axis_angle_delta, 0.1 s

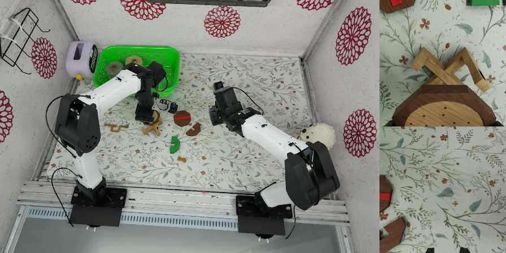R 335 -127 135, 63 18 -75, 33 -94 4, 21. L 311 144 110, 0 1 -100, -100 7 0, 76. Camera -164 -44 912, 48 3 -88, 6 -100 0

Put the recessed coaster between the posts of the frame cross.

right position: 0.0 0.0 0.0; gripper: 2.2
left position: 0.0 0.0 -0.3; rotation: -0.21 -0.13 0.97 0.4; gripper: 6.9
